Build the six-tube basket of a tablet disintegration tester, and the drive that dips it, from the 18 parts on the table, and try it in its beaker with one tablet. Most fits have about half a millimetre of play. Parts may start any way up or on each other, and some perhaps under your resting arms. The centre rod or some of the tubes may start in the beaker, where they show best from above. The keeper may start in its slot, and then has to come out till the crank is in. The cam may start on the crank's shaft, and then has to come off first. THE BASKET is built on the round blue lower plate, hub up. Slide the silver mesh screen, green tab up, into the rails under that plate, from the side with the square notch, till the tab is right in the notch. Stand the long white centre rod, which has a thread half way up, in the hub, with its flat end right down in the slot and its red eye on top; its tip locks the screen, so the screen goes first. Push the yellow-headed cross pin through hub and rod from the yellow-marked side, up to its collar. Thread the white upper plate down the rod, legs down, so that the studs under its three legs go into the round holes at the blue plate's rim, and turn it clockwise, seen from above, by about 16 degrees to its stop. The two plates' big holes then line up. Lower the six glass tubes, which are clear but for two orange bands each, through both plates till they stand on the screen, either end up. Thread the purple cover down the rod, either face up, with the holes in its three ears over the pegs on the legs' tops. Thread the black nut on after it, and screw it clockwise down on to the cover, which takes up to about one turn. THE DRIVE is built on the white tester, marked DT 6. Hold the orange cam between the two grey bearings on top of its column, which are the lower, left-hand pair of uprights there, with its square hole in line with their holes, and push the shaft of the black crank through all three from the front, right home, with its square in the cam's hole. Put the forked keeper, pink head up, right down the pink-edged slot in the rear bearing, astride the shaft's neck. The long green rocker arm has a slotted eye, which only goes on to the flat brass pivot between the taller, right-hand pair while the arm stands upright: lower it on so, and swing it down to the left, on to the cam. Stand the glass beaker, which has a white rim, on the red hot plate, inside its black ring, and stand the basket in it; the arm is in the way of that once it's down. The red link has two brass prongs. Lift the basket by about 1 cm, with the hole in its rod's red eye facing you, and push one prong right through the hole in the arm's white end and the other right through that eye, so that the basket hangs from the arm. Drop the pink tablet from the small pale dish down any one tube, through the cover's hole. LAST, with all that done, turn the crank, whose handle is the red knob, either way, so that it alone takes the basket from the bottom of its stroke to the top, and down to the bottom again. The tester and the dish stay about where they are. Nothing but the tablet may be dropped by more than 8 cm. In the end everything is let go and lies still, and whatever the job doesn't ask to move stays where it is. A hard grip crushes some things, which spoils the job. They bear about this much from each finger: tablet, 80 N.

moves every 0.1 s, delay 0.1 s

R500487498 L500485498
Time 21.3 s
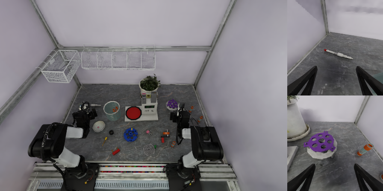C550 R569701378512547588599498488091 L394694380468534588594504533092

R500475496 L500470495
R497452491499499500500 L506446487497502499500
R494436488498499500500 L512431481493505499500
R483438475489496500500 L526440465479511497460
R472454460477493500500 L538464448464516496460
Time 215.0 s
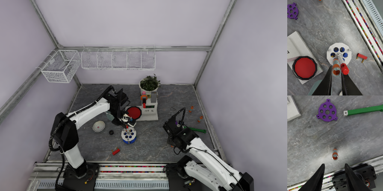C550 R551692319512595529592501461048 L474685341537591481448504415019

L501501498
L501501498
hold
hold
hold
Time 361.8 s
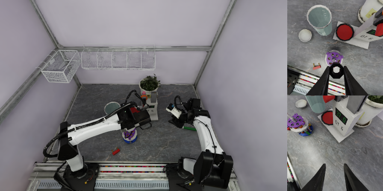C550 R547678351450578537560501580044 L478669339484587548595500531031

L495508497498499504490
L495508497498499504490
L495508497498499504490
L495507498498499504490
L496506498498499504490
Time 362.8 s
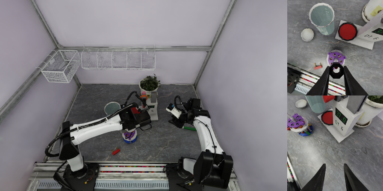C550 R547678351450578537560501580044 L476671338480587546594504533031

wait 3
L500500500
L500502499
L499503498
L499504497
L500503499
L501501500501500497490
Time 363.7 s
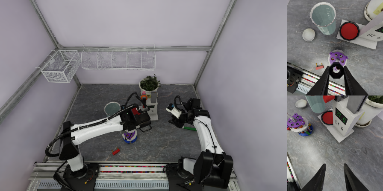C550 R547678351450578537560501580044 L475673337478586545594507532031

L502499501501500496490
L502497501501500496490
L503495501501500496490
L502495501501500496490
L502495501501500496490
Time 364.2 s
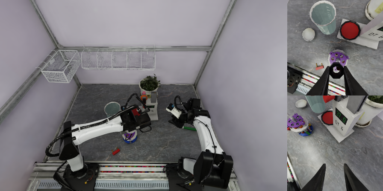C550 R547678351450578537560501580044 L475674337478586545594507532031

L501495501501500496490
L501496500
L501497500
hold
hold
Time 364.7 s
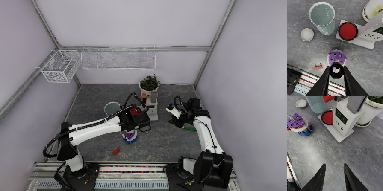C550 R547678351450578537560501580044 L476672337481586547595503533031

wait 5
L501502500
L501503500
L502504500
L502506500
L501509500
L500511500
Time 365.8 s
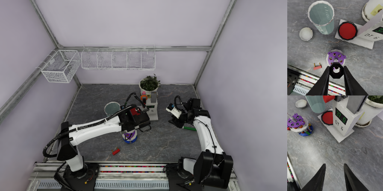C550 R547678351450578537560501580044 L476673337482587547595503532031

L500509500
L501508501
L501509501500499501490
L501509501
L501511501
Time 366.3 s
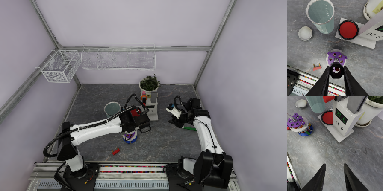C550 R547678351450578537560501580044 L476675337481587546595503532031

L500513502499499501490
L500513501
L501513501
L501513502
L500513502
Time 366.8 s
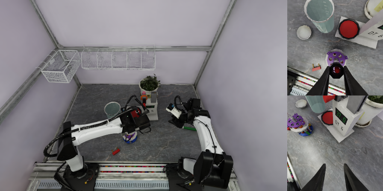C550 R547678351450578537560501580044 L476678337481587546595503532031

L500513502499498501490
L500514502
L500514502
L500515502
L500515502
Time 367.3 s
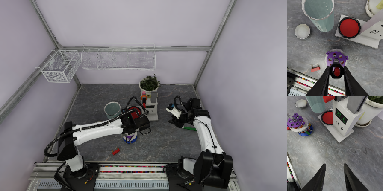C550 R547678351450578537560501580044 L477681337482587546595503532031

L500515502
L499516502
L500517502
L499516502
L500516503
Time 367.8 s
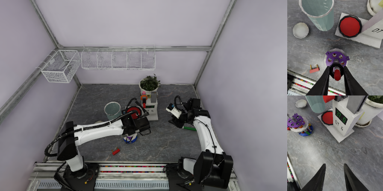C550 R547678351450578537560501580044 L477684337482587546595503532031

L500516503
L499515502
L499516502
L499516502
L499515503
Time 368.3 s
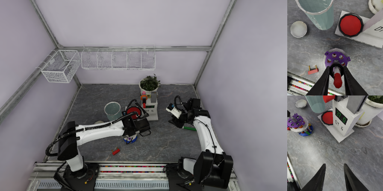C550 R547678351450578537560501580044 L477687337482587546595503532031

L499516502
L499516503
L498516502
L498516502
L499516502
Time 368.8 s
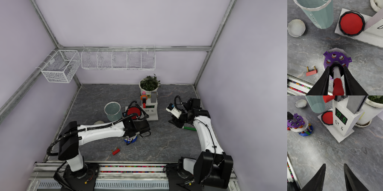C550 R547678351450578537560501580044 L477690337482587546595503532031

L499515503
L499516503
L498517502
L498516502
L498515501499498502490
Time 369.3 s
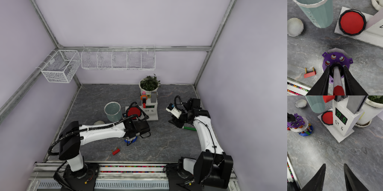C550 R547678351450578537560501580044 L477692337482587547595503532031

L500500500500500500490
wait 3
L500506497498500501490
L498512494496500502490
L496516492494506503490
L493520491492513504490
L491521490492525505490
L490521490491535506490
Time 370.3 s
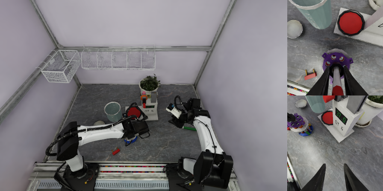C550 R547678351450578537560501580044 L476693337485586548596502526031

L490519489491543507490
L488520488490547509490
L487522487490549511490
L487524486490550512490
L486525485490550512490
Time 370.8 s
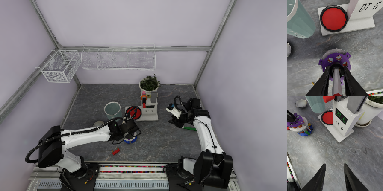C550 R547678351450578537560501580044 L476693337513587548596500474031

L485526484491550512490
L484526484491550511490
L483526483491550511490
L484526483492550510490
L484525483492550510490
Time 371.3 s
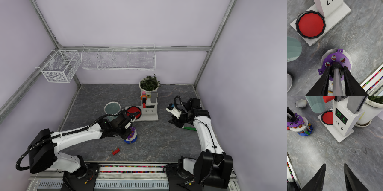C550 R547678351450578537560501580044 L476693338536587533567500425031

L484524484493549509490
L486523486494549508490
L487521488494549508490
L488520489495549508490
L488518491496549507490
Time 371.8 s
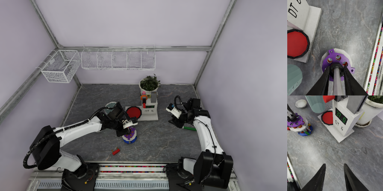C550 R547678351450578537560501580044 L477694338548587508515501401031

L488517492497548506490
L489517493498548505490
L489516495499548504490
L490515496499549504490
L491515498500549503490
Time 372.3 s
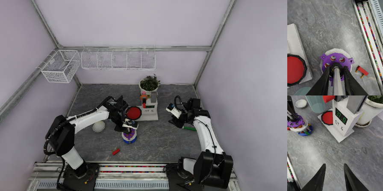C550 R547678351450578537560501580044 L477694337544588480458500409031

L494510498500545501490
L497505498501540499490
L498501498501532497490
L500497498501525497490
L501497498500517497490
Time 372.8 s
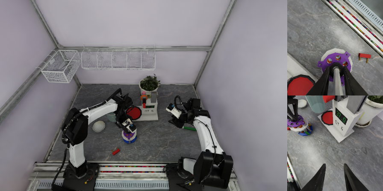C550 R547678351450578537560501580044 L477694337532587464422503437031

L501498498499510498490
L501499497498505499490
L501499497498503499490
L501499497498502499490
L501499498498502500490
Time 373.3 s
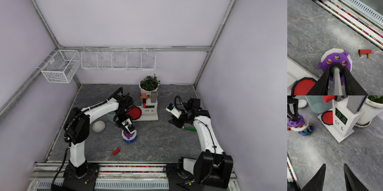C550 R547678351450578537560501580044 L477694338531588463418505443031

L502499498
L501499498
L501499497
L501499497
L501499498
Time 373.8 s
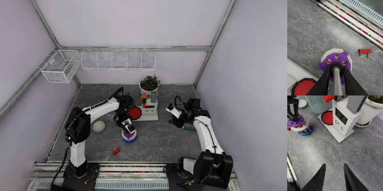C550 R547678351450578537560501580044 L477694337530587461417504444031

L501499498
L501499498
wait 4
L501499499499499499525
L501499499499499499525
L501499499499499499522
hold
L499501502
L498501502
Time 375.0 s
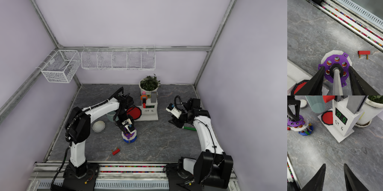C550 R547678351450578537560501580044 L478693337531586460417504444054

L498501502
L498501502
L499501501
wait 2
L499501501
L499501501
L499501501
hold
L499492501500494500500
L498483501499487500500
L500481502499471499500
L501482503500458498500
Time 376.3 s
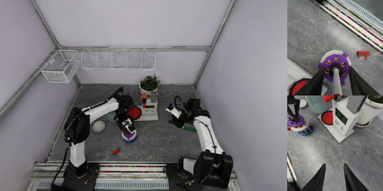C550 R547678351450578537560501580044 L477691336533587463423502436054

L504487504500448497500
L510490509500442496500
L513493514500439496500
L514495517500438496500
L514495518501437496500
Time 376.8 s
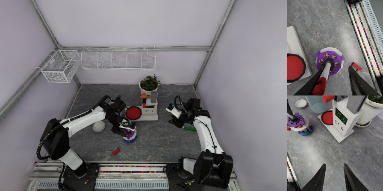C550 R547678351450578537560501580044 L475690333546588490479500402054

L512493520502436496500
L510492522503434496500
L508491523503433495500
L506492523504432495500
L503492523504432495500
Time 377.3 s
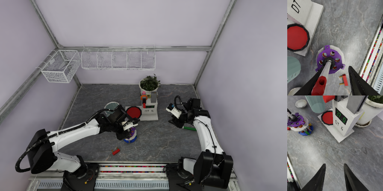C550 R547678351450578537560501580044 L477690333538589523549501413054

L501492522504431496500
L499492522504431496500
L498492521505431497500
L495493517505431498500
L491494514505432499500
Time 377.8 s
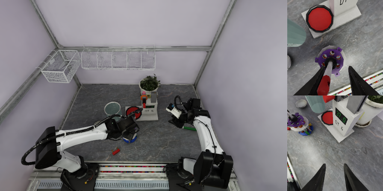C550 R547678351450578537560501580044 L479689335511589544596502472054

L489495512504434500500
L485496509504440502500
L484497506504446503500
L482497503504457504500
L483497502503466505500
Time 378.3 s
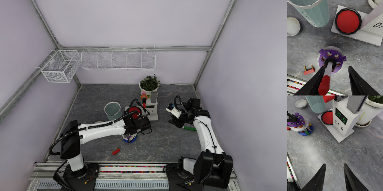C550 R547678351450578537560501580044 L480689338481589541592501540054

L485497502503478505500
L489497503503488505500
L491498503503494505500
L494498504503497505500
L496498505503499504500
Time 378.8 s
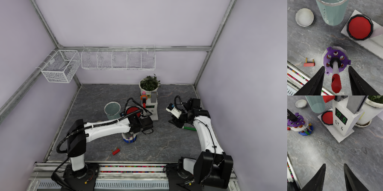C550 R547678351450578537560501580044 L477688337473589537583502556054

L497499506503500504500
L498499505503500504500
L499500503502500503500
L499499502
hold
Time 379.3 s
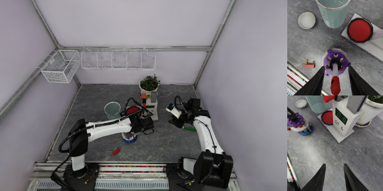C550 R547678351450578537560501580044 L476688338470587539582503557054

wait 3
L501503500
L501507501
L501510501500501500500
L501513500
L499516500
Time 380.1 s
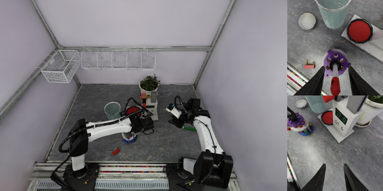C550 R547678351450578537560501580044 L476688338470587540582503557054

L499518500
L500514501
L501510501
L501508501
L500507501
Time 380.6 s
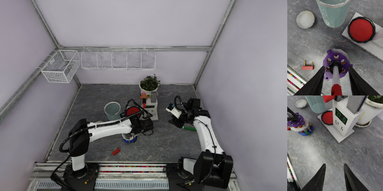C550 R547678351450578537560501580044 L476691338470587540582503557054

L499507500
L499507500
L499506500
L500504501
hold
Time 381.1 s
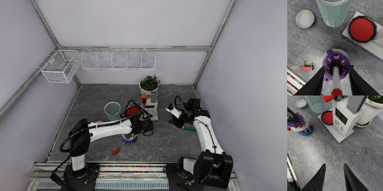C550 R547678351450578537560501580044 L476693338470587540583503556054

hold
hold
L499500500501500501460
L499500500501500500460
L499500500500500500464
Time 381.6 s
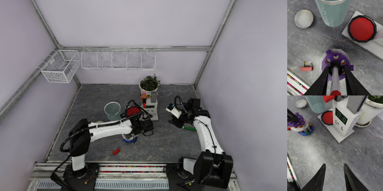C550 R547678351450578537560501580044 L476693338470586540583503556031

L500499500500500500470
L501499500500500500470
L501499500500500500470
L500499500
L500499500
L500499500
L500499500
L500505497498500500490
L500510495496500501490
L500514492495507501490
L500517490494514502490
L497518489493526502490
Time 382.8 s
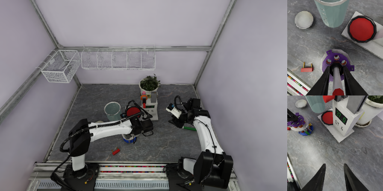C550 R547678351450578537560501580044 L476693339470586542584503553031

L495519489492535503490
L494520489491542504490
L493521489490546507490
L491522488489548508490
L489523487488549509490
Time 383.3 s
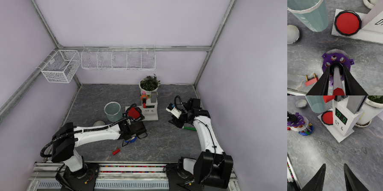C550 R547678351450578537560501580044 L476693339494585552600501509031

L488525485488550510490
L486526484488551511490
L485528483489551512490
L484529482489551511490
L484529481489551511490
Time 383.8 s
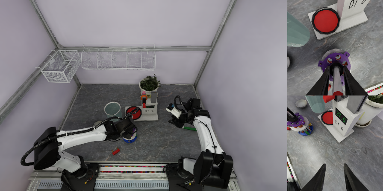C550 R547678351450578537560501580044 L476693339522586545589502454031

L484529480489551511490
L484529480490551510490
L484528480491551509490
L484527481492550508490
L485526482493550508490
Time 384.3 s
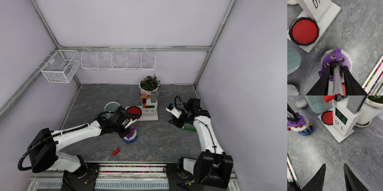C550 R547678351450578537560501580044 L477694339543587525549501413031

L486524483494550508490
L487523485495550507490
L487521487497550506490
L488520489498550505490
L489519490499550505490
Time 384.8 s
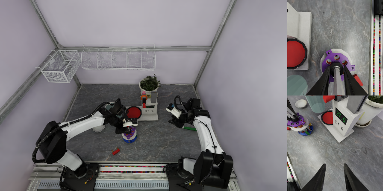C550 R547678351450578537560501580044 L477694339549587496492500400031

L489519492499550505490
L490518493500550504490
L491517494501550503490
L494513494501546500490
L497508495501541498490
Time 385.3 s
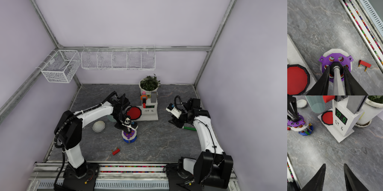C550 R547678351450578537560501580044 L477694338539587470439500421031

L498503494501533497490
L500499494501526496490
L501499495501518497490
L501499496500511498490
L501500497500506498490
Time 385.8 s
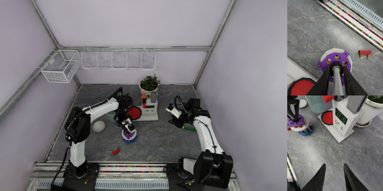C550 R547678351450578537560501580044 L477694338531587461418503442031

L502500497500503499490
L503500497
L503500497
L502500498
L502500498
